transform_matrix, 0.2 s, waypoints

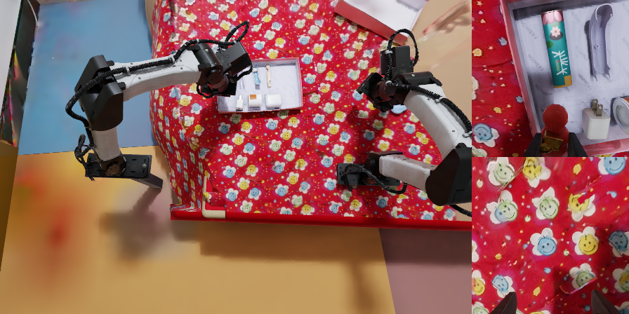R 247 -400 90, 35 -10 -93, -60 -79 -14, 62. L 247 72 97, 26 -7 -96, -8 -100 6, 20. Camera -161 10 917, 22 1 -98, 4 -100 -1
right matrix: 0.717 -0.601 0.353 0.247 -0.608 -0.787 -0.103 -0.400 0.340 -0.141 -0.930 0.090; gripper: 0.062
left matrix: 0.964 -0.077 0.256 0.247 -0.059 -0.995 -0.075 0.072 0.261 0.057 -0.964 0.097; gripper: 0.020

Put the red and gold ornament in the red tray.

right matrix: 0.499 -0.847 0.185 0.244 -0.804 -0.532 -0.265 -0.503 0.323 -0.016 -0.946 0.073; gripper: 0.061
left matrix: 0.948 0.018 0.318 0.227 0.044 -0.996 -0.076 0.059 0.316 0.086 -0.945 0.086; gripper: 0.000
